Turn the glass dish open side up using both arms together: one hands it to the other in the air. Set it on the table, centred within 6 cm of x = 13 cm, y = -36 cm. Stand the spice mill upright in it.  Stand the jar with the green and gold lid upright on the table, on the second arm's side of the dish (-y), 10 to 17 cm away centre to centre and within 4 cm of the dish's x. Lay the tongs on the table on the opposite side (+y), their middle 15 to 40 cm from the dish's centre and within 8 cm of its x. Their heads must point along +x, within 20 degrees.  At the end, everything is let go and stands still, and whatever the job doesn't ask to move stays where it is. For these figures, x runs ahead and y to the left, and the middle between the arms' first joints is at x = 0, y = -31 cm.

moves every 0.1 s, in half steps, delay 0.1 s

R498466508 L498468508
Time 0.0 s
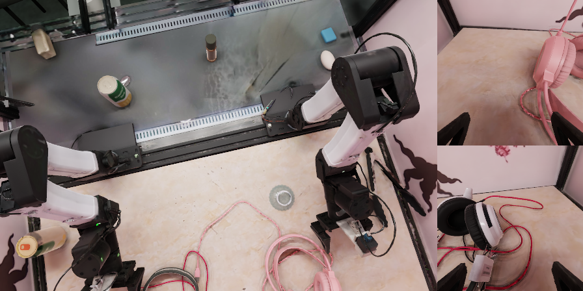C581 R434664172513531406401506488093 L585669207526542413404498470093

R497430516 L497436514
R488406518502500500500 L491414521502502500500
R480408516508502500500 L487410522504504499500
R462448514526502504500 L475452531518508500500
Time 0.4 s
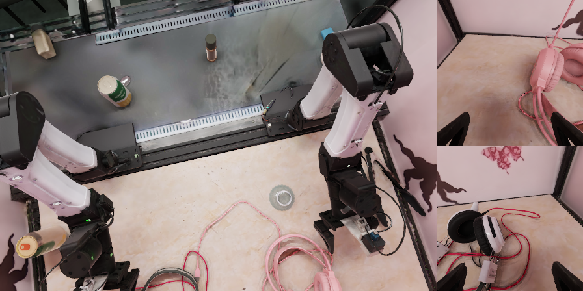C581 R433649174514526405401508488093 L584656209526539412404498471093

R445484517540504505500 L462492541532514503500
R430506522552504505500 L448524550545520502500
R425512527556502506500 L439534552547524500500
R451514526544498504500 L452526541537520500500
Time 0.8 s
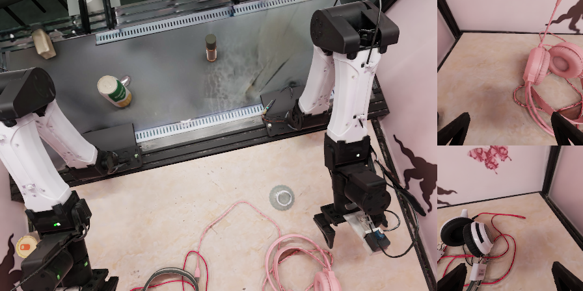C581 R420644175507543410400508496093 L578655215519552417403500477093

R454512533544496504500 L454526541535518499500
R451508538545494502500 L454522541535518499500
R450496532538496502500 L456512533529518498500
R445494537539498500500 L457510536529520498500
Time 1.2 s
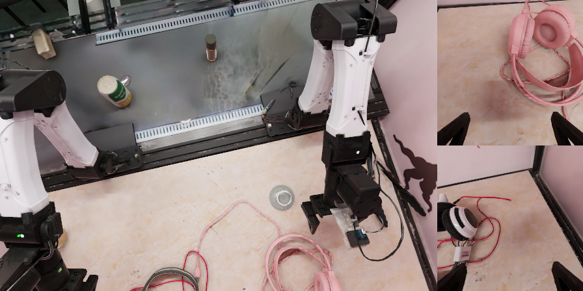C581 R409643178503560420400507501093 L570660221511566426401502487093

R449504548545496500500 L457514540531520499500
R453504547541496499500 L459512536527518498500
R448498552541496501500 L455512539529520498500
R452500561543494499500 L454512541531520499500
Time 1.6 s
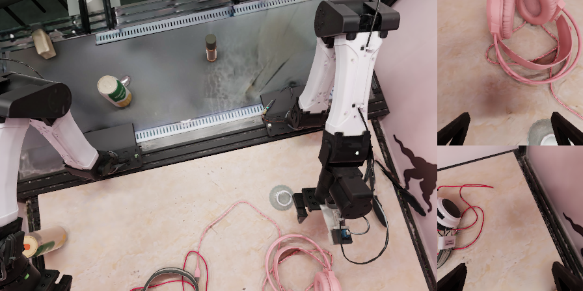C581 R399643183501573432400506505093 L564664226504576436400503496093

R457498556541494499500 L459510538527518498500
R455496564543496499500 L459514540531518499500
R458498571546496498500 L457522546535520497500
R463498568542496497500 L460518541533518499500
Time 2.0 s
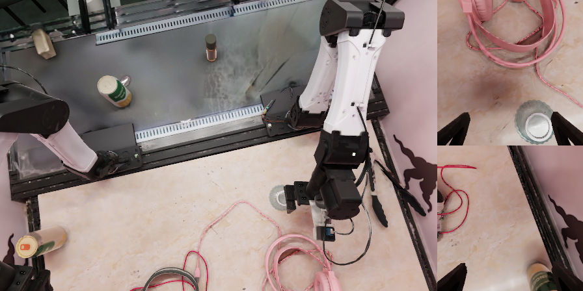C581 R388641189499585447400504508093 L557666231499585447400502506093

R461498575544498497500 L462522541531516499500
R464498580546498498500 L464524541529516498500
R467496577543498499500 L470522536527514500500
R472502574541498499500 L475526529523510499500
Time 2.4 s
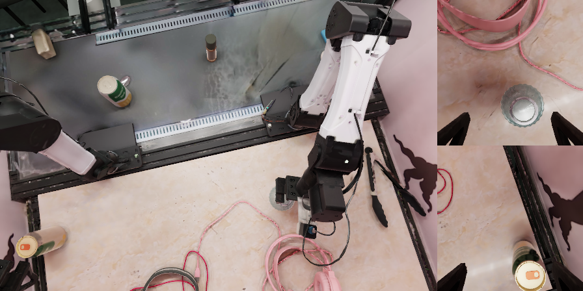C581 R380640197498593462401503512093 L550670236494591459401501516093

R479510569537498498500 L483526523516506499500
R482512564533498497500 L484528519515506499500
R489508551527498498500 L490524516510504500500
R496510538521496498500 L495520515508502500500
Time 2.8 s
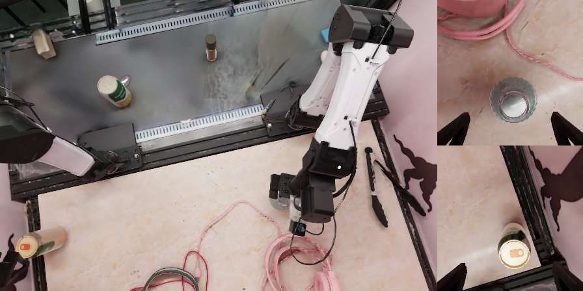C581 R375641204498597476401501513093 L548673238493594465402500520093

R502512529516496499500 L497512512
R503516525513498499500 L498508508
R503520525513498497500 L498506508
R503524525513500497500 L500506508
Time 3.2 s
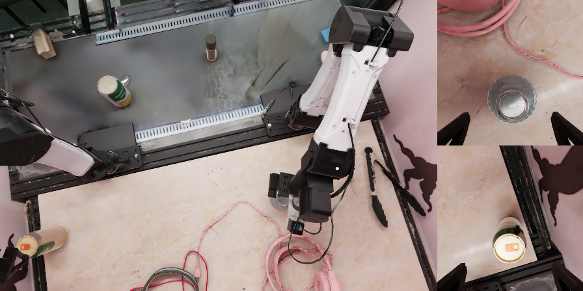C581 R375643206497598479401500512093 L548674238493594466402500520093

R501524523511500496500 L500506508
R500524518511500496500 L500506508
R501518516509498498500 L500506508
R501512515509498498500 L500506508
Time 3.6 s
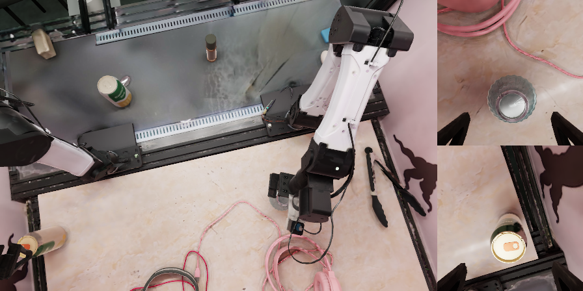C581 R374645207497598481401500512093 L548674238493594466402500520093

R503508515507498497500 L500506508
R505508515507498497500 L500506508
R505508513507498497500 L501506506
R507508514507498495500 L501504506
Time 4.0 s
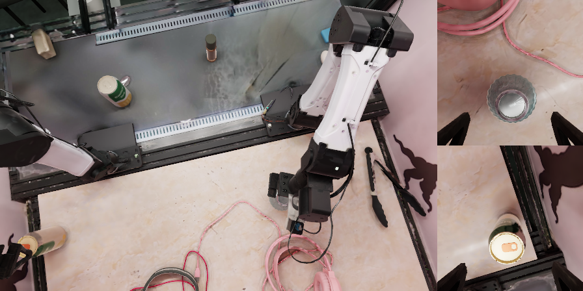C581 R374645207497598481401499512093 L548674239493594466402500520093

R507506514507500495500 L499504504
R507506514507500495500 L499502504
R507506514507500495500 L499502504
R507506514507500495500
R507506514507500495500
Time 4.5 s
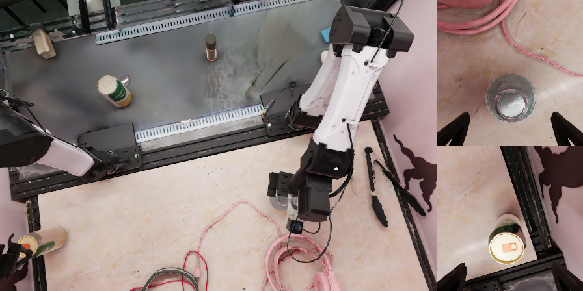C581 R374645207497598481401500512093 L548674239493594467402500520093

R507506514507500497500
R506506511507500497500
R504504511
R504504509
R505504507
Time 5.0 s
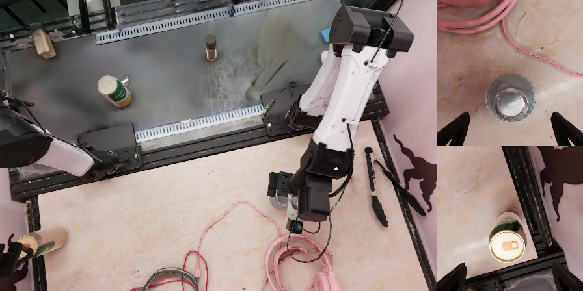C581 R374646208498598483401500512093 L548674239493594467402500520093

R505504507
R505504507
R505504507
R505504507
R505504507
R503502507
R503502505
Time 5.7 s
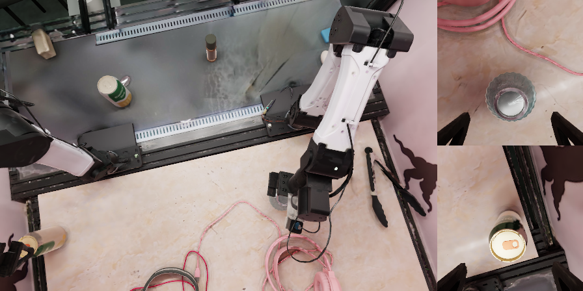C581 R374646209498599484401500512093 L548674239493594468402500520093

R502500502
hold
hold
R500526498 L498524498
R500554498 L495548495
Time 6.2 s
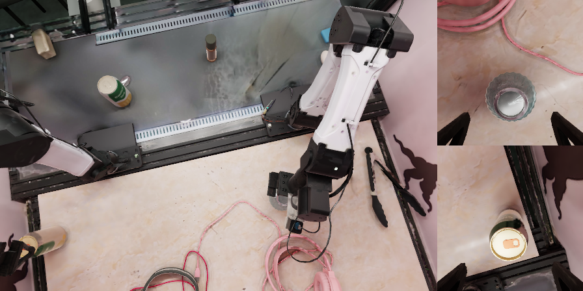C581 R375647209499599485401501512093 L548675240493594468402500520093

R499568496 L495558493
R491560486495500505500 L494548482
R484534478490500506500 L494520472489498502500
R485528476490500508500 L494508470487500503500
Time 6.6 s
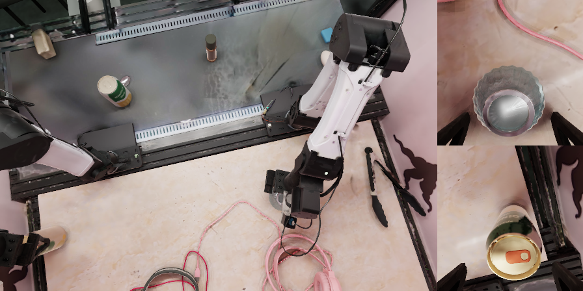C581 R376658211501599488401503512093 L547685242494596473402499520093

R486528481490500506500 L497504477487500501500
R491530484493500505500 L498508483491500502500
R491518486493500505500 L499506487494500501500
R489514483493500505500 L499504487
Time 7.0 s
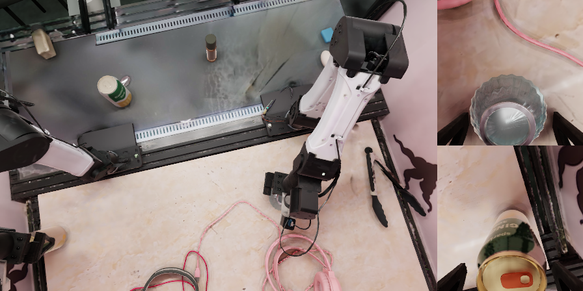C581 R376663211500599487401502512093 L547686240493595469402500520093

R491514486493500505500 L500506492
R493516486 L501508494
R494518489 L501510496
R492516488 L500512498
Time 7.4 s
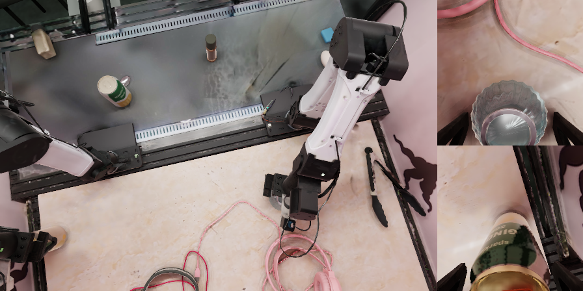C581 R375665210499599486401501512093 L547686238493594467402500520093

R492516488 L502514500
R492510488 L503514503
R492504488 L503514507
R494500489 L503514507
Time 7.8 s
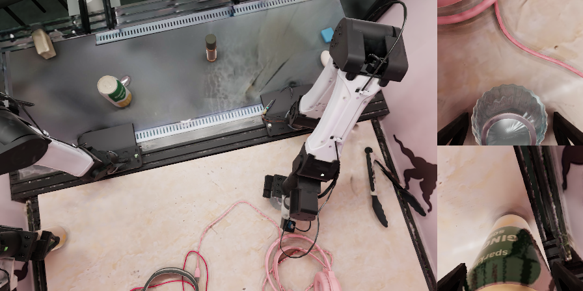C581 R375667210499599486401501512093 L547686238493594466402500520093

R496498489 L503514507
R498500491 L502514509
R497500493 L504514509
R497500495 L504514509
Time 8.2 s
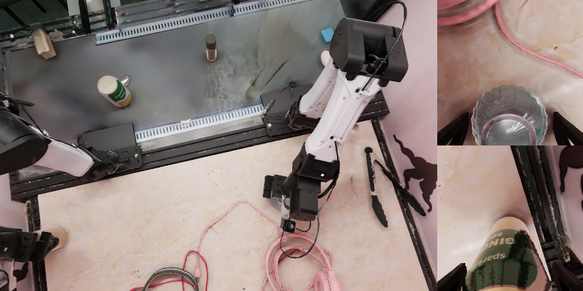C581 R374667209498599485401500512093 L547686237493594466402500520093

R499500496 L504514509
R499500496 L504514509
R499500496 L504514509
R499500496 L504514509
R499500496 L504514509
R499500496 L504514509
R499500496 L504514509
R499500496 L504514509
L504514509
L504514509
L504514509
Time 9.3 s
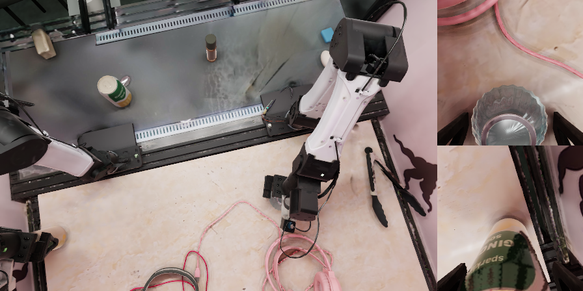C581 R374667209498599484401500512093 L547686237493594466402500520093

L504514509
R502500498500500498495 L504514509504500499495
R502498500500500498495 L504514509504500499495
R502498500500500498490 L504514511504500499490
R500496498500500500490 L504514511504500499490
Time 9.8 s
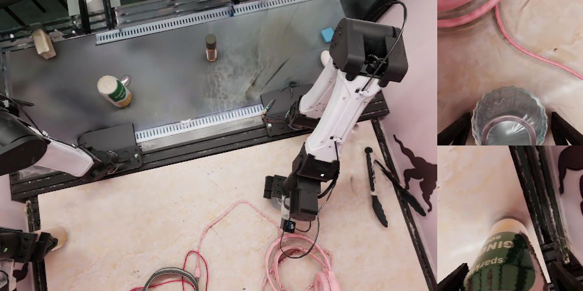C581 R374668209498599484401500512086 L547686237493593465402500520085

R500496498500500500490 L503514513506500499490
R500496498500500500490 L505514515507500497490
R500496498500500500490 L505514515507500497495
R502496498500500500490 L505514515506500499495
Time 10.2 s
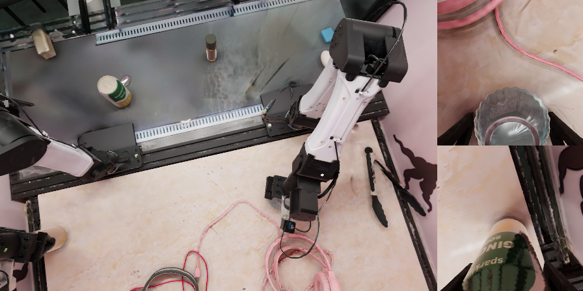C581 R374668209498599484401500512071 L547686237493593465402500520082

R500496500500500500490 L503514515506500499495
R498496500500500500490 L503514515506500499505
R496496499500500500490 L505514515507500497500
R496496499500500500495 L505514513507500497500
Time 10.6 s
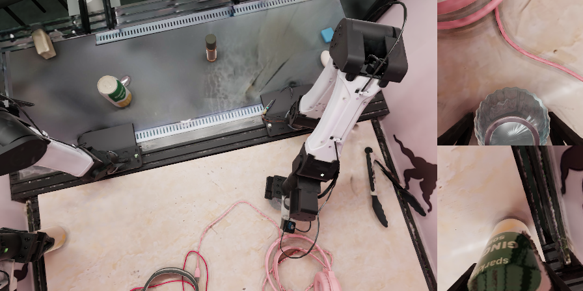C581 R375668209499599484401501512066 L547686237493593465402500520082

R496496499500500500495 L505514515506500499500
R502464502500500500495 L502498521506500499500
R505432503500500500505 L500482527506500499500
R528418510498496502500 L501466535506500499500
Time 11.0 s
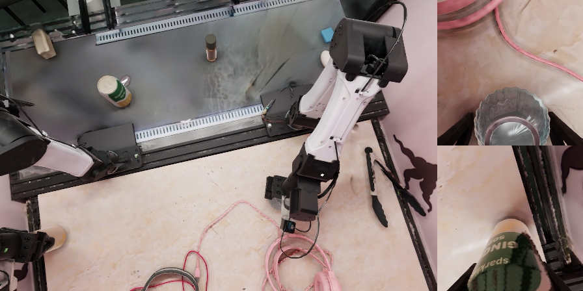C581 R375666210500599486401502512066 L547686238493594466402500520082

R548416513495494503500 L499452534
R574438526495490503500 L493448521
R586458535498492502500 L490448508497498503500
R586476537498494502500 L490450498497496505500
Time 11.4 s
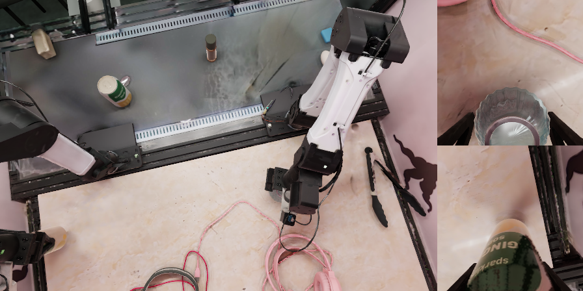C581 R385657211500599484400500504066 L546682244492595470402499521082

R561488532 L493458492495496505500
R555490530500500500500 L492458492494498507500
R558490527498498502500 L489456494492498507500
R575492531497496503500 L487448493492498508500
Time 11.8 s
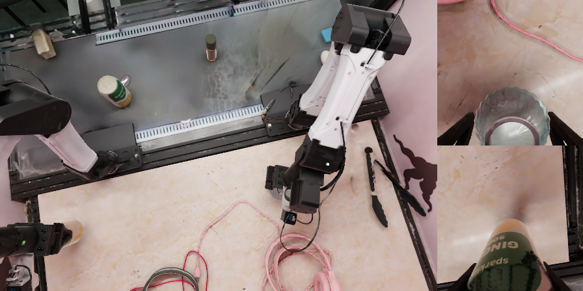C581 R396657216501599486400501499066 L546679245492596472402497519082

R562490528 L488452489490498508500
R558492527496502501500 L485454486492498510500
R558494527498502502500 L482458488493498513500
R571496530498498502500 L478454487493498515500
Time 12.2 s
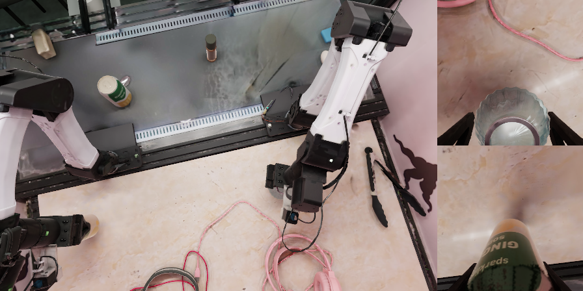C581 R408657220501599486400500492066 L544676246489595472402494518082

R551494521 L483458484491498512500
R548494523496506501500 L481456484491498514500
R554494524496506501500 L481454486490498516500
R566494527493502503500 L479452485490498516500
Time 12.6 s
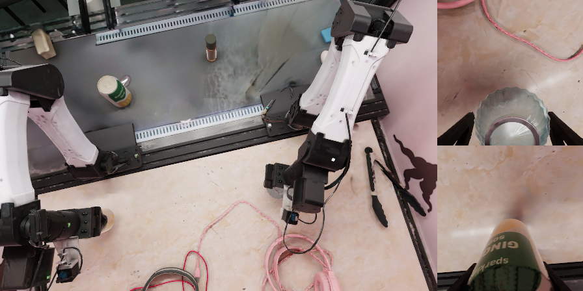C581 R419657224502599486401500486066 L542674246484595473402489518082

R570494527494504499500 L475448484489496520500
R566496525496508501500 L473450482491496523500
R561496521496508501500 L473452482491496523500
R563498520494508501500 L473452482491496523500
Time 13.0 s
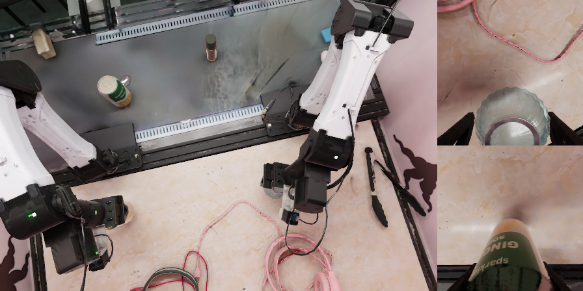C581 R432658230503599488403501477066 L539670246477593472403481517082

R566498516494508501500 L473450482491496523500
R567498513492508500500 L475448482491496523500
R569506505488508497500 L472444480490494527500
R570512499487510493500 L467442481490494528500
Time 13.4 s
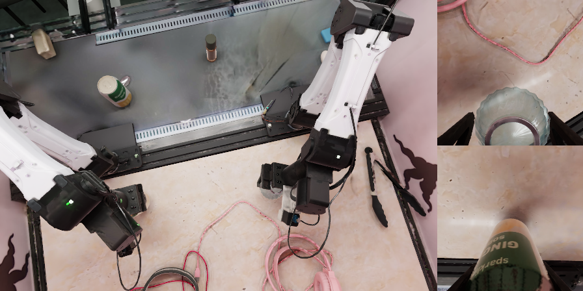C581 R442661236500600491404497473066 L536668246470591473405473514082

R553522491485510493500 L465440482491494531500
R536532485487510493500 L463438480491494533500
R516532483487510495500 L462436479490494535500
R508526481489508495500 L462436479488494534500
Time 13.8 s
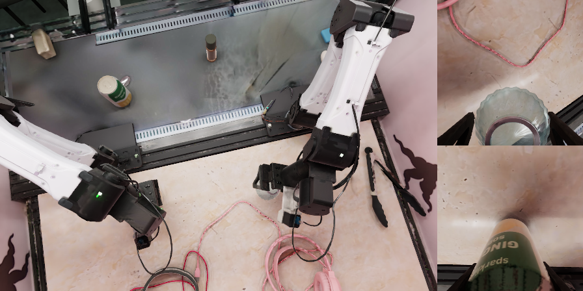C581 R448667238500599490403498474066 L532664246460588473409461511082

R511510480487506493500 L460432479488494536500
R511500480489506494500 L458430475486494536500
R508500481489504494527 L459428473486494536500
R508500481489504495527 L459428473484496535500
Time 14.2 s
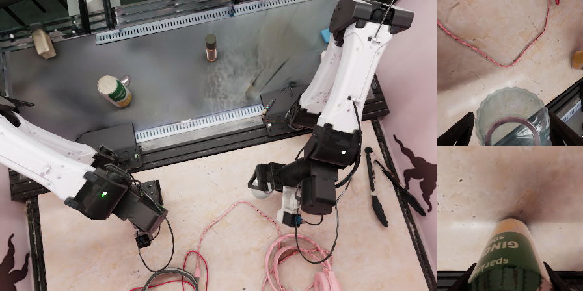C581 R449668237502599488403499475075 L527661246450582473414449506082

R505500485491504496517 L457424472484496537500
R499500487492504498500 L457424474484496537500
R497470485494502501500 L458426475484496537500
R498440481494502501500 L460428477484496535500
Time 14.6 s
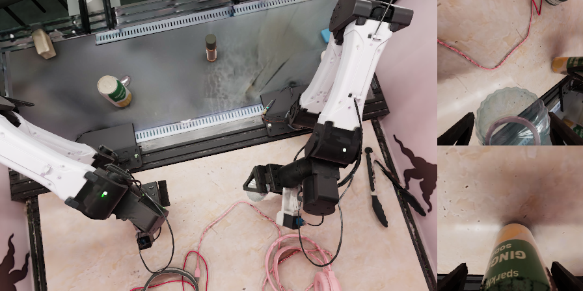C581 R450668237503599487403500476092 L523656245440575471422438502082

R500430480494502501500 L465436480485498530500
R500422480492498498500 L465440484485498530500
R495426487494494501500 L462440486487500532500
R500430492489486494500 L460438487486500534500
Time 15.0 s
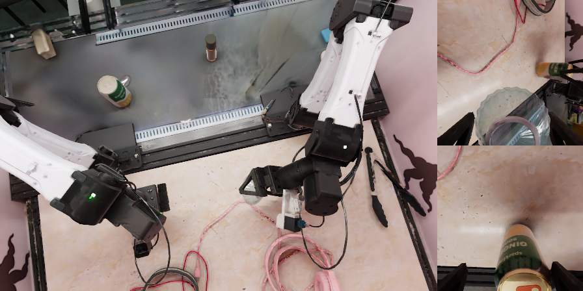C581 R452657234507598484403503476092 L519652244433568468429430500082

R507436495483480486500 L458434487486498536500
R512448501478472479500 L458432487486498536500
R520450500473468472500 L458430487486498538500
R533454501472464467500 L458426485486498538500
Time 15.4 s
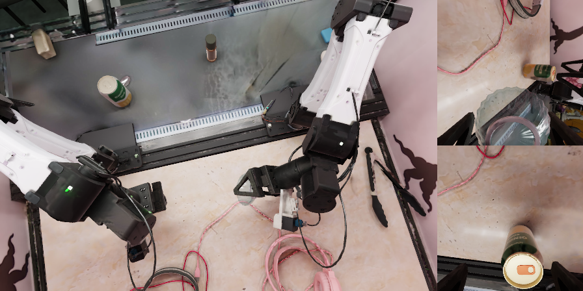C581 R454648234518596477407509466092 L515648243426559467439421497082

R539460500471464465500 L458426485484498537500
R543462499471462463500 L458424485484498537500
R548460498470462461500 L460422485483498539500
R552454497468462460500 L460420485483498539500
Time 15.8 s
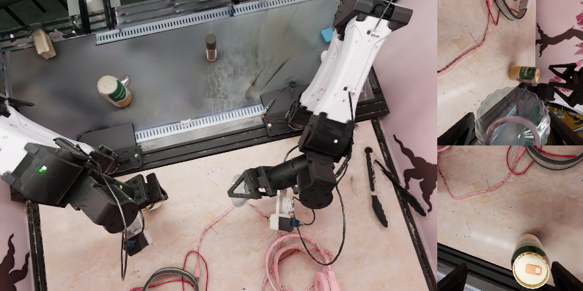C581 R457644235537588471416519449092 L510645243420549465450414493082

R554450495466462458500 L460418487481498539500
R556446496466462458500 L460414487479498538500
R556444496465460455500 L462412488479498538500
R556440496465460454500 L464410486479496540500
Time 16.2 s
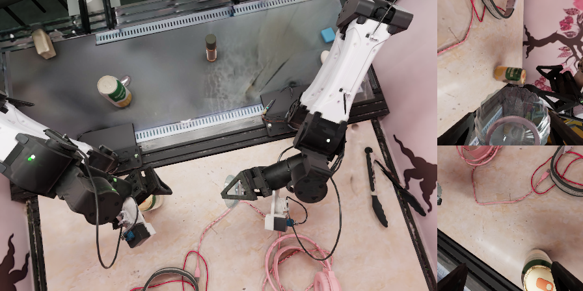C581 R463640236556577470430525433092 L505641242415539464462408491082

R556438496465460454500 L467410485479494540500
R558432498464460451500 L467410485479494538500
R559428501462458451500 L469408483479492538500
R557426502462460451500 L469408483479492538500
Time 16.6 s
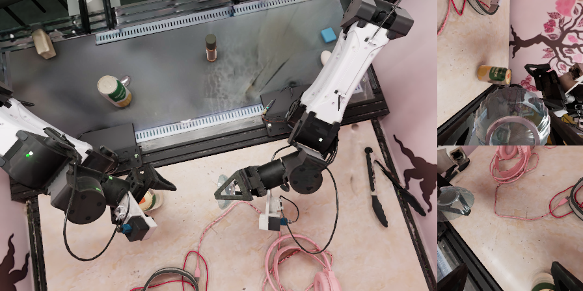C581 R468636237574562473447528420092 L499636242411527462475404490082

R554422504460458448500 L471412483479490538500
R554418506458458448500 L471412483481490541500
R552418507459458446500 L473408484479490540500
R551414509459458446500 L483414486478492534500
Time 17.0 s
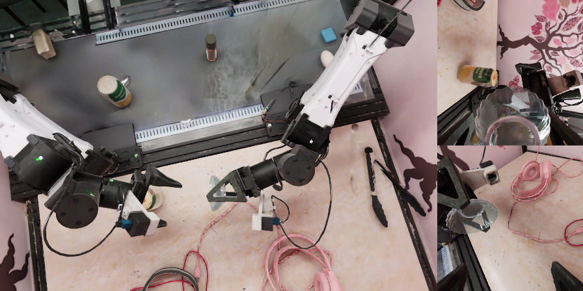C581 R474631237588544481467526409092 L494633242410516461488402488082

R547412510457458446500 L494420489478492526500
R543414509458460448500 L502428490477494522500
R536420512459464452500 L501436494478496516500
R530424513462470457500 L501442496479496514500
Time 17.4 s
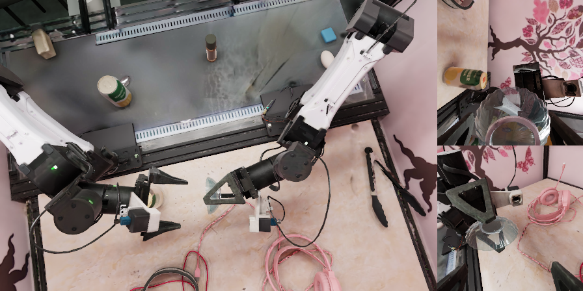C581 R480626238597525493487520403092 L493630240410511458494401489082

R518434510468478467500 L501444496479498512500
R514440509472482469500 L501444496479498512500
R511446506473484472500 L500444498479498512500
R511452506475484472500 L501444496479498512500
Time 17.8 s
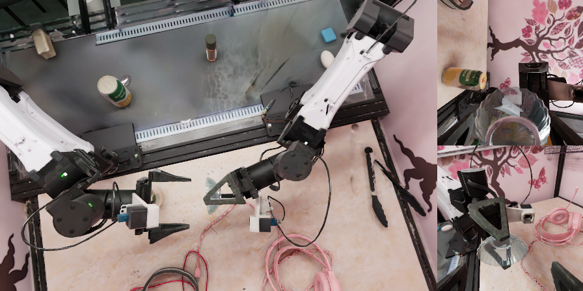C581 R483621239599514501499513401092 L493630240410511458494401489082

R511454505475484472500 L501444496479498512500
R511454505477486473500 L500444498479498512500
R505456505480490477500 L500444498479498512500
R499460504483494482500 L500444498479498512500
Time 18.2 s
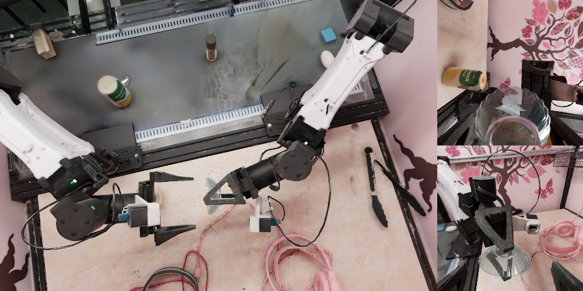C581 R486620239599507507507507401092 L493630240410511458494401489082

R497468503486498487500 L500444498479498512500
R495470503488500487500 L500444498479498512500
R496474501490500490500 L500446498481498512500
R496476501490500490500 L502452498483500511500
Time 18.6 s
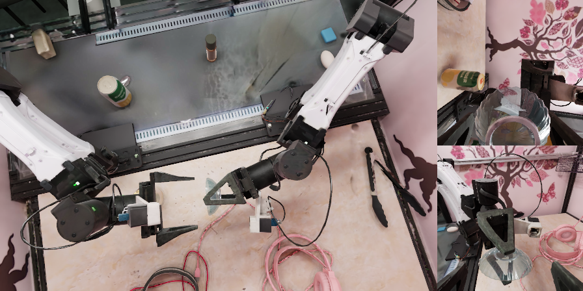C581 R486618239599505509508505400092 L493628240410508457496400492082

R496478501492500490500 L500462498486500507500
R496478501492500490500 L500472498490500506500
R496478499492502490500 L500476500493500505500
R496480499493502492500 L500476498493500505500
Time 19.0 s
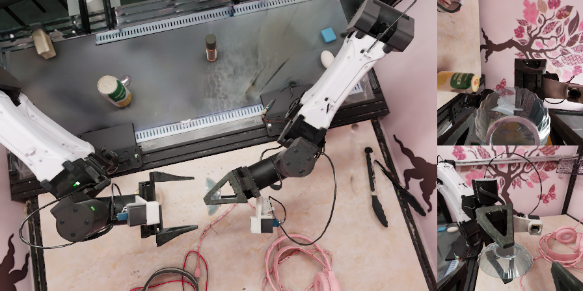C581 R486618240599504509509504400092 L493626240410505457497400495082

R496480499493502492500 L500478498493500505500
R496480499493502492500 L500478498493500505500
R496482499493502492500 L500478498493500505500
R496482499493502492500 L500480498493500503500
